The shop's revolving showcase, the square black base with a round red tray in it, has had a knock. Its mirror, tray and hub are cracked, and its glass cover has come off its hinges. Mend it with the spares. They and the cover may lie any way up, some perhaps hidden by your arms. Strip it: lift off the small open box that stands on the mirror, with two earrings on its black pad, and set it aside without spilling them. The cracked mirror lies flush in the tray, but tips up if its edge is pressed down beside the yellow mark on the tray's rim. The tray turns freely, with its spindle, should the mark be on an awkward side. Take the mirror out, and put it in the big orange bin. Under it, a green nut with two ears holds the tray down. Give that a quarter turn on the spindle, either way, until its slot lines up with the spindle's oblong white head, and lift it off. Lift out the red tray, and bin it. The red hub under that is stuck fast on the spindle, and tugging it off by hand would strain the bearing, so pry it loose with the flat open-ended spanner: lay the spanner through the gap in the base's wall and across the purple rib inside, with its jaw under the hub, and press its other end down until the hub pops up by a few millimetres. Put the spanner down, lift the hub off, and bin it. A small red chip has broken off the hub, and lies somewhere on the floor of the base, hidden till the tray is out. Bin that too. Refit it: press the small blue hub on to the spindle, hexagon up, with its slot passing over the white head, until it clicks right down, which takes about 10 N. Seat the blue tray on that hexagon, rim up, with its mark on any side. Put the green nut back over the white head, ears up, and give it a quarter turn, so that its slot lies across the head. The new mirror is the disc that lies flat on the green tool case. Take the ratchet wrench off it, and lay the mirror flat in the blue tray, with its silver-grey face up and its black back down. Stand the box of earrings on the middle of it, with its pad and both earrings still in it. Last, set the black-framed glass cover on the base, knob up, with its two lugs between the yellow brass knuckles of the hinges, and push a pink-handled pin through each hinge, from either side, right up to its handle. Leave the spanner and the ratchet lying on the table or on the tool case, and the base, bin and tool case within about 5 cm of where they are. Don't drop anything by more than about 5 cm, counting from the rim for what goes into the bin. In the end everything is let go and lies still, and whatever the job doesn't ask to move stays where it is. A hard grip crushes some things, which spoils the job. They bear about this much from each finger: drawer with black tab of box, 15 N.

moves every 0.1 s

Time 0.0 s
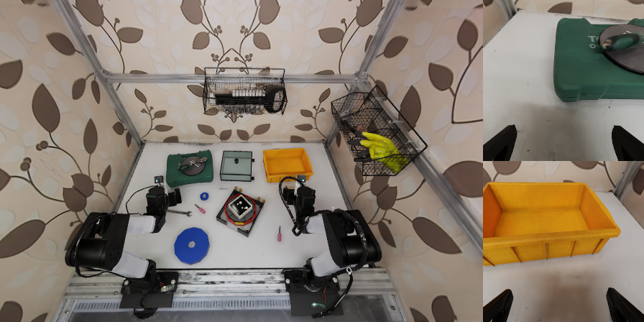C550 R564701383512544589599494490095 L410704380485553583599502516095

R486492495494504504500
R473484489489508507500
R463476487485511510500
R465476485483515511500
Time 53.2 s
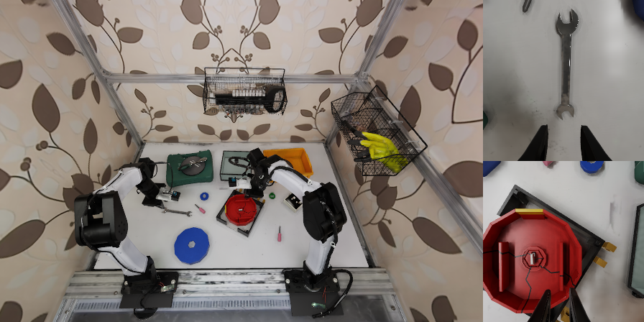C550 R503693366459591500495497600020 L411704361514599499483501401033

R481531512504500502500 L506536512506500500500
R485535508501500500500 L506537506502500500500
R490535504498501498500 L507536500498501500500
R494530502497501498500 L507532495496501500500
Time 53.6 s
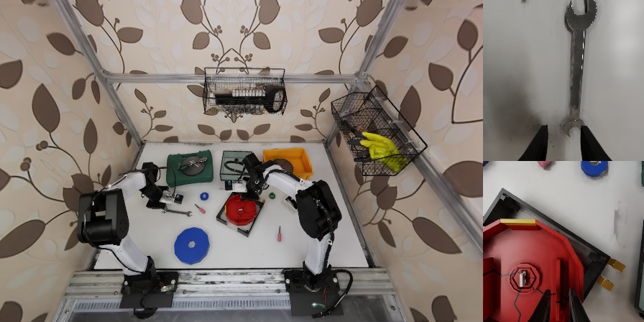C550 R498700366458591501494496600020 L412711363514599503484505401033

R496526501497501497500 L506529492495500499500
R498522500497501497500 L505524491495500499500
R500520500497500497500 L503521491495500499500
R502517499498500497500 L503517491495501500500
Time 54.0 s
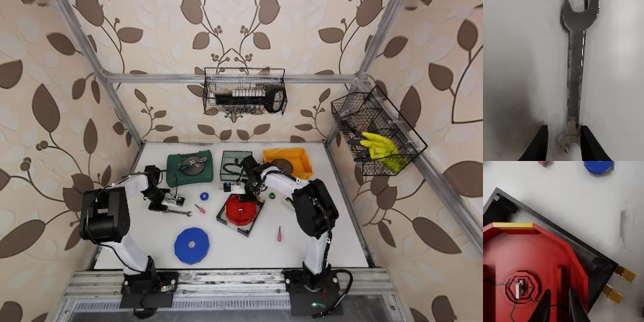C550 R497703366458591500494497600020 L412716362514599501484504401033

R502516500498500497500 L503515492495501500500
R502515500498500497480 L503513492495501500467
R502513501498500497480 L503513492495501500467
R502513501498500497493 L503513492495501500487
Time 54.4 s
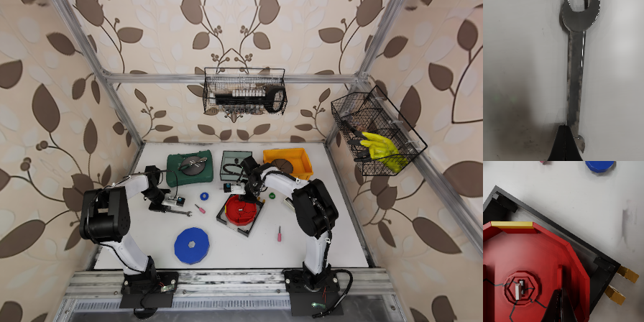C550 R497704366458591500494497600004 L413716362514599501484503401000

R502513501498500497500 L503513492495500500500
R502512501498500497500 L502511492496500500500
R502512501498500497500 L502510493496500500500
R502512501 L501510492496501500500
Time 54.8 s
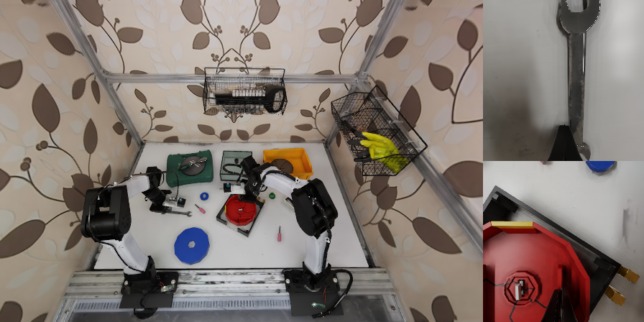C550 R497704366458591499494498600004 L413718362514599500484502401000

R502512501 L500505495
R502511501 L500505495
R502511501 L500505495
R502512501 L501505495
R502512500 L500505495
R502509500 L500490495
R502507500 L500475495
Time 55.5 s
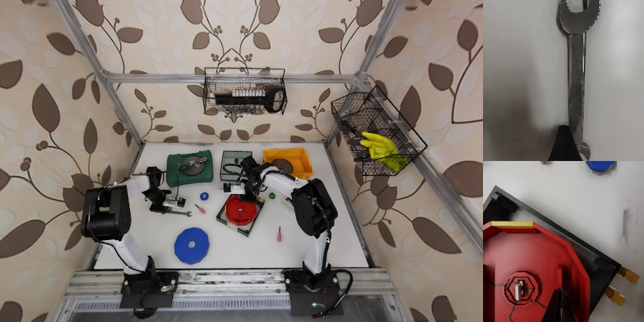C550 R497704366458591499494498600004 L413718361514599498484501401000

R502505500 L500465494
R501499500 L510458493500495500500
R502494500 L521455489502489500500
R502490500 L527457485502485500500
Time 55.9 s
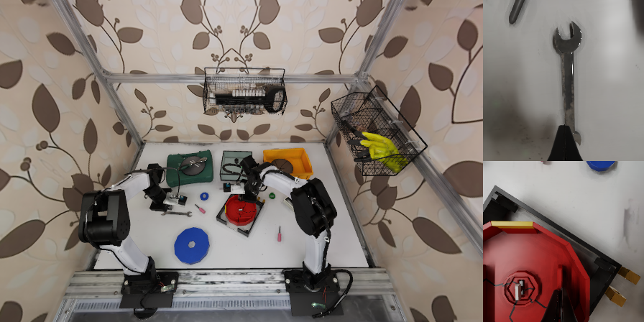C550 R497704366459591498494499600004 L417709359514599497487499401000

R502477500 L530462482501481500500
R501464501 L530469478499478500500
R501461501 L526475479499479500500
R512464508501507501496 L527475479500477500500
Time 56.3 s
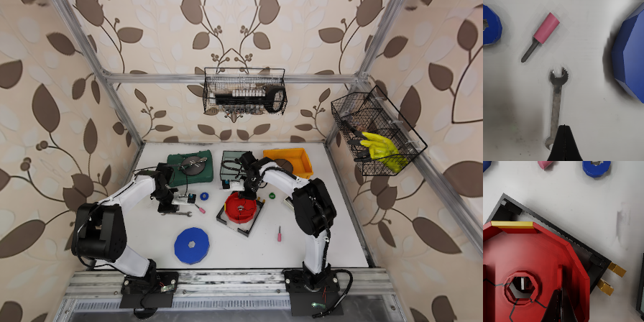C550 R497699367461592498494500600004 L427703354514599499500499400000

R524469514500514501497 L527475480500475501500
R528472516501516501497 L523478483501477501500
R533468523503519502496 L525479483501476501500
R533465527505521502497 L525481482501474501500
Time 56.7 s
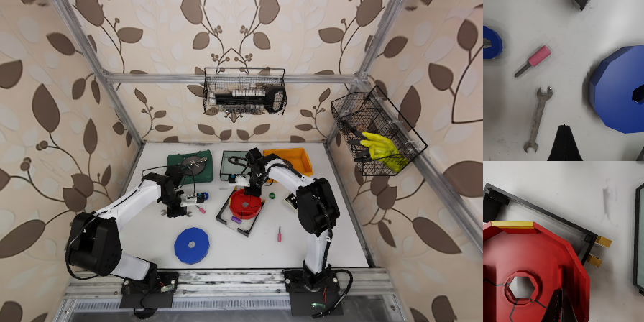C550 R504697371462593500509504600004 L439698347514599500521497402000

R527466523505518503497 L522483485502477501500
R528467525505519502497 L523485485502476501500
R531467527505521502497 L525486486503473502500
R527468524505518502497 L521488489503477502500
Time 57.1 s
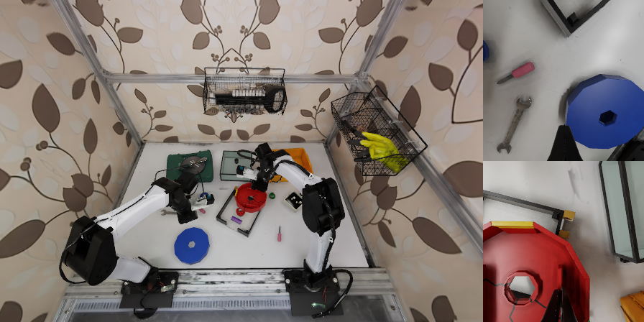C550 R513695377463593507527504596004 L449696340512599500538496407000

R530468526506520502497 L524489489504476501500
R532468527506521502497 L525490490505473500500
R527469523506518502497 L521490493505476500500
R529468526506519502497 L526493492505476499500
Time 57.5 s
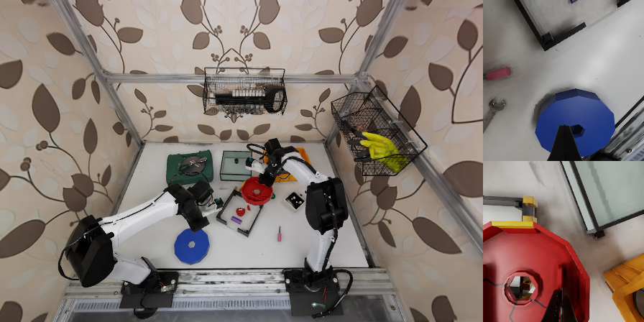C550 R521693384466593513544504589004 L458696333510600501554495416000

R532469528506521502497 L528495494506473499500
R528471525506519501497 L526496498506476499500
R531475526505520501497 L530499496506476499500
R532478527505521501497 L533500498506474498500
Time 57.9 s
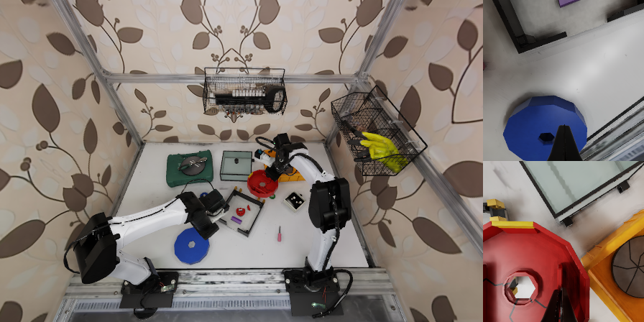C550 R530689391469593521560502580004 L466699327506600501569497427000

R529480525504519501497 L531498501507477497500
R530484526504519501497 L535500500507477496500
R532487528503520500497 L537502501508475496500
R530489526503519500497 L536502502507477496500
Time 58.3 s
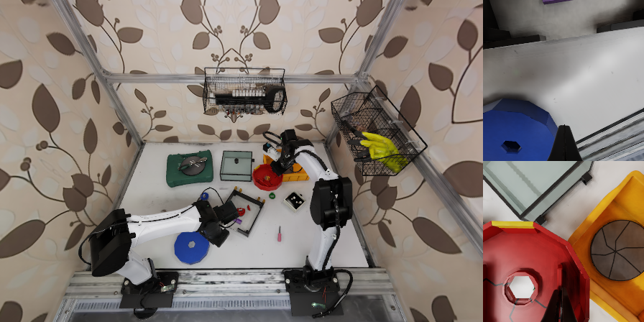C550 R538688397473593527574502568004 L475704321503600502581499441000

R534488529504521500497 L528508509507483495500
R537488530504523500497 L519512517507488495500
R531486527504519500497 L513509519508492495500
R534487529505521500497 L508508516507495496500
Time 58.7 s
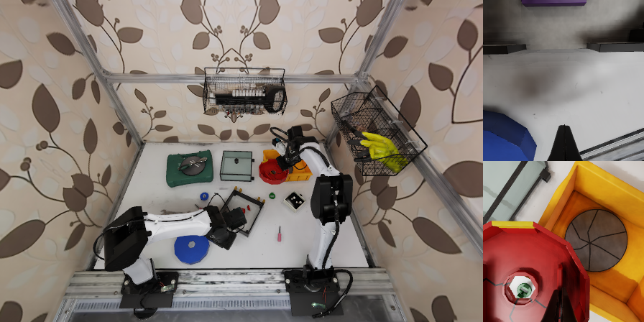C550 R546689403479593530584502554004 L480709321504600503586499449000

R536488530504522500497 L505506515507497497500
R531488525504519500497 L506501515506498497500
R534489528504521500497 L505500514506498498500
R535490526504521499497 L503498513506498498500
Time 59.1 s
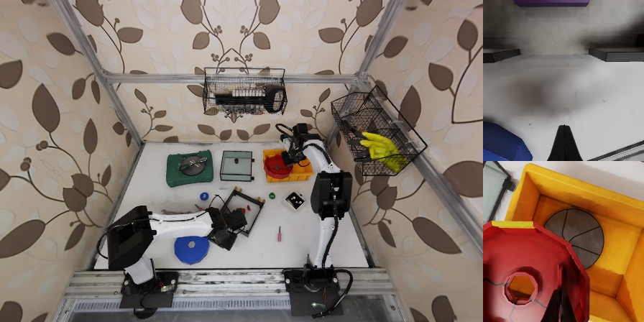C550 R554690411485593534593502536004 L481713322505600504586498450000

R532489525504519499497 L502496513506498498500
R530490522504518499497 L501496512506498498500
R527490518504516499497 L501496512505498498500
R524490517504514499497 L501496512505498499500
